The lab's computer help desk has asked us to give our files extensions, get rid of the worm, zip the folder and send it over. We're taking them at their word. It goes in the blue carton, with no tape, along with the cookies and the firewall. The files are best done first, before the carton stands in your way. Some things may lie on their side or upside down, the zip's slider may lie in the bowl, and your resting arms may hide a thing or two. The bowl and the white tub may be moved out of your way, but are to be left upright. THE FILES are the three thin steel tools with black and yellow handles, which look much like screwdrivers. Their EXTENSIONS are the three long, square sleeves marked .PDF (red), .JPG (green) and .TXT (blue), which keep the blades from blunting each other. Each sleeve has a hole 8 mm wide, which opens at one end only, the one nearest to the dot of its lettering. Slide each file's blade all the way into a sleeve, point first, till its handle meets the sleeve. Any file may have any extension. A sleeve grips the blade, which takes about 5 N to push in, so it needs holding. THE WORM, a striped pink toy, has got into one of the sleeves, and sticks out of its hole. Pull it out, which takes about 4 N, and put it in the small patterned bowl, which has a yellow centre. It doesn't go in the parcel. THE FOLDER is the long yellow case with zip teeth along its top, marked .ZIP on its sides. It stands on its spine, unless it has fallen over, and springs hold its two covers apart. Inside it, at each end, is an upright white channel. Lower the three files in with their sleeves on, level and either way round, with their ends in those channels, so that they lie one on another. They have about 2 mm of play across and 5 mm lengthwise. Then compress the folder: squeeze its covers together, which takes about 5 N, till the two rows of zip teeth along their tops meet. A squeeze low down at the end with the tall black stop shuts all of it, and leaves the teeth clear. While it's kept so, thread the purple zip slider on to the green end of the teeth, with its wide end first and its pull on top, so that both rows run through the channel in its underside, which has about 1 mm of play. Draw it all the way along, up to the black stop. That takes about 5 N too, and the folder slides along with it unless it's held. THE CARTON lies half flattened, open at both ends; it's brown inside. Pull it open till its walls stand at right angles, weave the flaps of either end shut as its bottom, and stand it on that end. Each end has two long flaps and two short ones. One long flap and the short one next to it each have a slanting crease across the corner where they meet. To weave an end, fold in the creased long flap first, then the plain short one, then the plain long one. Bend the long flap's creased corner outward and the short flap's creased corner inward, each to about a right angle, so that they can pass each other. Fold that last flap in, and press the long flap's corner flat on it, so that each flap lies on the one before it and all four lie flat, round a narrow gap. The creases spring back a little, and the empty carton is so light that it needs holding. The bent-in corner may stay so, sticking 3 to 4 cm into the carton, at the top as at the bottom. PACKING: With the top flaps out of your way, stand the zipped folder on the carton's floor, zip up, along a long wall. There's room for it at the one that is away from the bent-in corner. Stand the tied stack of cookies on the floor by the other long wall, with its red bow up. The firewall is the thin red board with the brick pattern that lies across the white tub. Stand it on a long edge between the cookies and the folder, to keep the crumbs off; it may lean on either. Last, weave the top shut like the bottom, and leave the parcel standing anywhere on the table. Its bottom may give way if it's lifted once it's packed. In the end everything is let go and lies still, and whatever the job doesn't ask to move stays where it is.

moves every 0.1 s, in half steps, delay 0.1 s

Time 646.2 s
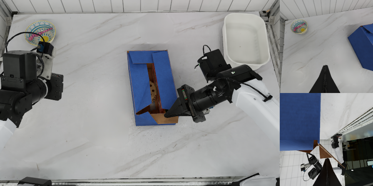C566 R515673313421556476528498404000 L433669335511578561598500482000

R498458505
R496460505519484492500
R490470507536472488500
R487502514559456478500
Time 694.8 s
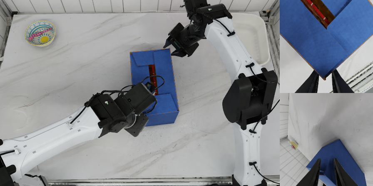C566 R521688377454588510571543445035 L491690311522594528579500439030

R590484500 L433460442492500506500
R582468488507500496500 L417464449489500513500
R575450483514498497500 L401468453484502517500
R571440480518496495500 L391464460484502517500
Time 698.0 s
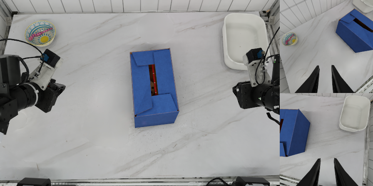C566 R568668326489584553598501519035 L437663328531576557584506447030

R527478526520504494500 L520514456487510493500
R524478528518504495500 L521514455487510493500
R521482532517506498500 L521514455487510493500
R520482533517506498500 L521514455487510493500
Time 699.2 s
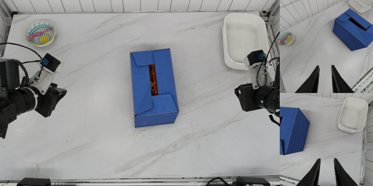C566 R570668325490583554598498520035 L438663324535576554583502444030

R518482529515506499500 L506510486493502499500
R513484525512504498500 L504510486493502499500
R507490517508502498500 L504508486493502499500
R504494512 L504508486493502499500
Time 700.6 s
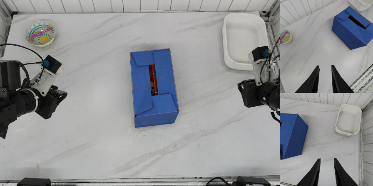C566 R572666328492580559598497518035 L438664323535578552583501444030

R503498505 L503502496
R503498505 L503502496
R504498503 L503502496
R504498503 L503502496
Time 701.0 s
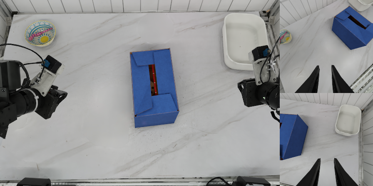C566 R572666329492580560598497518035 L439664323535578552583500444030

L503502496
hold
hold
hold
hold
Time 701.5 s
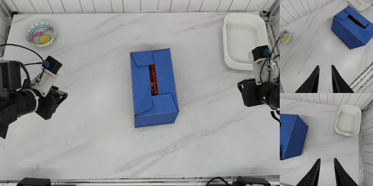C566 R572666329492580560598497518035 L439664322535578551582500443030

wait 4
L510500502500500500470
L521502500498502501470
L546506501496502505489
L561512504493500508500
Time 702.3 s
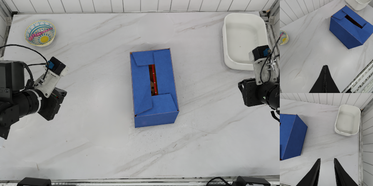C566 R572666329492580560598496518035 L442665321538579549580499440000

L546508510496496509500
L543502518497490508500
L546494523500488509500
L567492524500492509500
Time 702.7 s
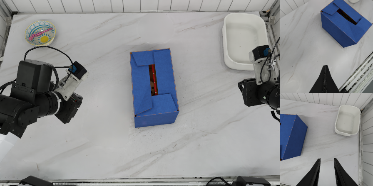C566 R572666329492580560598496518035 L453669319537584541576497436000

L547492525504492507500
L545494526504488507500
L552494525502490508500
L571492523502494508500
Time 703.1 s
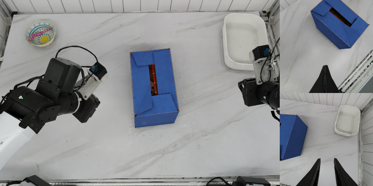C566 R572666329492580560598496518035 L464670319535586536575498433000

L552494522501492506500
L547496520501490506500
L556496520502492508500
L571498519498494510500
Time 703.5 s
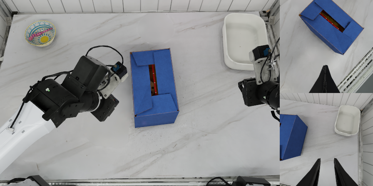C566 R572666329492580560598496518035 L475671320533589532573498431000

L553500515499494507500
L547504516497492508500
L550502514498494510500
L560500516498494510500
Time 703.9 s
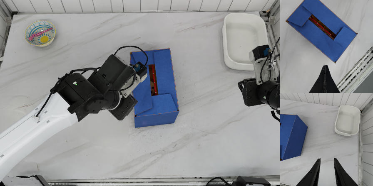C566 R572666329492580560598496518035 L487672320531591528571498429000

L562506510497496511500
L553510510495496512500
L539522513497494511500
L529536512500494509500
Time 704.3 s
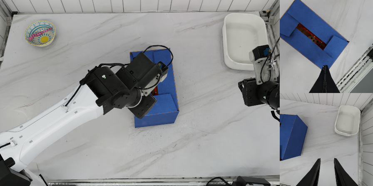C566 R572666329492580560598496518035 L499673320530592524569497427000

L509534509502494508500
L500534513504492507500
L496538518505492504500
L496542518505492504500
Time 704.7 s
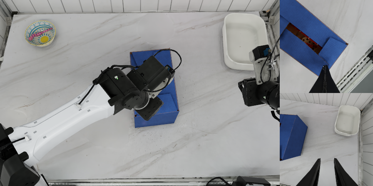C566 R572666329492580560598496518035 L502677320528593522568497427000

L496540518505494504500
L499532519506494503500
L496532518506494503500
L495532516505494504500
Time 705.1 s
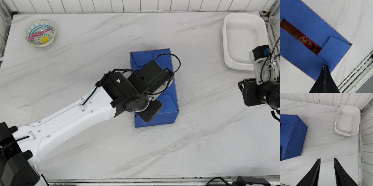C566 R572666329492580560598496518035 L503682320528593522569497427000

L492526515505494504500
L492526515506494506500
L490532512504494507500
L488534511502494508500
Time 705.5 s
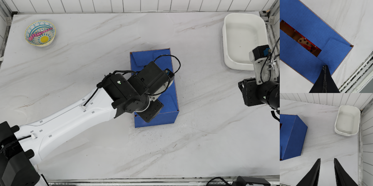C566 R572666329492580560598496518035 L503683320529593523569497427000

L485532510502494508500
L484532508501494511500
L483532507501494511500
L483532507499494512500
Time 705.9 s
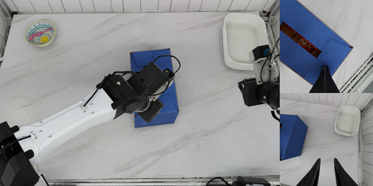C566 R572666329492580560598496518035 L504683321530592524569496427000

L483532507499494512500
L483532507499494512500
L483532507499494512500
L483532507499494512500
L483532507499494512500
L483532507499494512500
L483532507499494512500
L485532506499494512500
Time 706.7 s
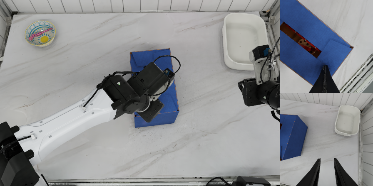C566 R572666329492580560598496518035 L504683321530592525569497428000

L485530506498494510500
L484532504498494510500
L484532504498496510500
L484532504498496510500
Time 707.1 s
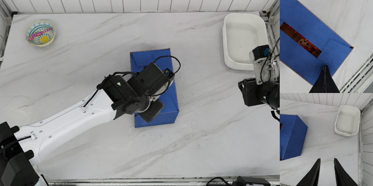C566 R572666329492580560598496518035 L504683321530592525569497428000

L484532504498496513500
L484532504498496513500
L484530504498496513500
L484514504498496513500
L484496504498496513500
L482474505498496513500
L480452504498496510500
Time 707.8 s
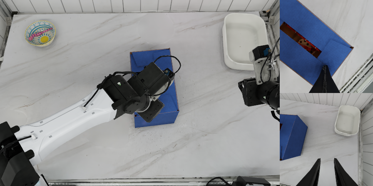C566 R572666329492580560598496518035 L504683321530592525569497428000

L466442504503494505500
L457434505506494499500
L433442506511492494500
L413438510515492490500
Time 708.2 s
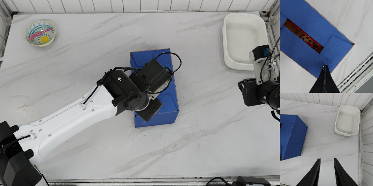C566 R572666329492580560598496518035 L501680320524594523570499428000

L417444510517492489500
L425446512518494486500
L430454512519496485500
L421458513519498485500
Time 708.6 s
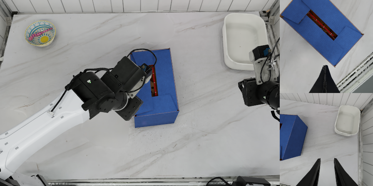C566 R572666329492580560598496518035 L488676320525593527574500433000

L443456512518500486500
L446452513519500485500
L445454511518502483500
L425458508517500484500
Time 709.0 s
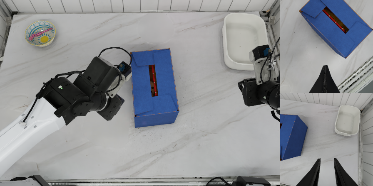C566 R572666329492580560598496518035 L474674321526590534577501437000

L446456508518502486500
L449454507518502486500
L445458507518504486500
L424460506518500486500
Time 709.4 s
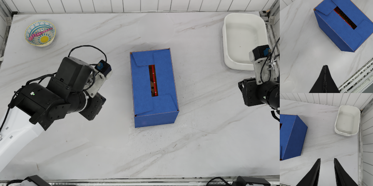C566 R572666329492580560598496518035 L463672321528588538580501440000

L446460506519502488500
L455460501519506488500
L462466500517508489500
L456468503515506490500
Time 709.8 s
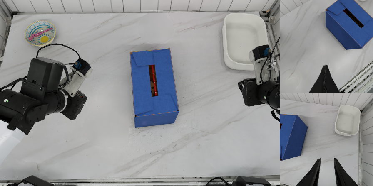C566 R572666329492580560598496518035 L451670322530585543582500443000

L465466503516506492500
L477466499516508492500
L480470497514508493500
L483470498512508493500
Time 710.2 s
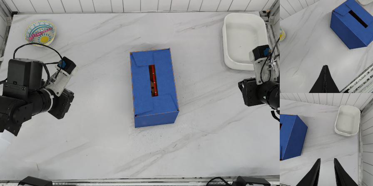C566 R572666329492580560598496518035 L444668322531583547583500445000

L486470499512508493500
L489472497511508494500
L493472495511506494500
L493472495511506494500
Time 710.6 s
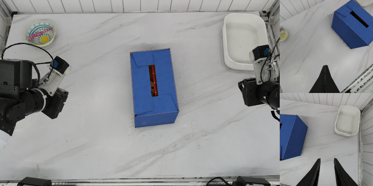C566 R572666329492580560598496518035 L441668323532582548583500445000

L491472496511506494500
L493474495511506494500
L498474496511506494500
L504474495509506495500
